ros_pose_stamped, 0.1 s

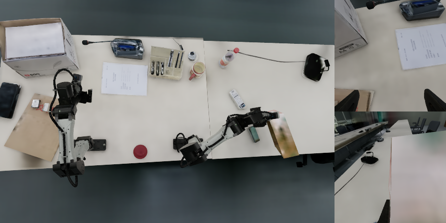R 149 -672 342, 19 -96 -20, -98 -18 -8, 5. L 296 312 225, 63 -10 -77, -17 -99 0, 94. Camera 9 8 1331, 15 -14 -98, -1 -99 14
right_pose: {position: {x: 0.1487, y: -0.6721, z: 0.3418}, orientation: {x: 0.577, y: -0.515, z: 0.506, w: 0.381}}
right_gripper: {position: 0.0050}
left_pose: {position: {x: 0.2958, y: 0.3120, z: 0.2250}, orientation: {x: 0.938, y: -0.080, z: 0.336, w: 0.026}}
left_gripper: {position: 0.0938}

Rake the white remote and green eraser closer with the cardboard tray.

right_pose: {position: {x: 0.1495, y: -0.6693, z: 0.3345}, orientation: {x: 0.597, y: -0.511, z: 0.494, w: 0.372}}
right_gripper: {position: 0.0000}
left_gripper: {position: 0.0939}
